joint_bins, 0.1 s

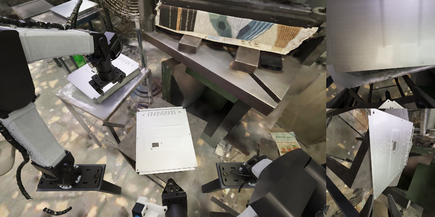R joints 122 118 68 -69 45 38, -31 -31 41, 78 8 -62, 61 6 79, 22. L joints -19 106 78 -55 -11 -66, 355 223 84, 18 15 -97, 73 -68 3, 92. Camera -84 -2 561, 56 -1 -83, -1 -100 1

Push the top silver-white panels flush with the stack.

128 128 128 128 128 128 60 129 130 124 134 128 129 255
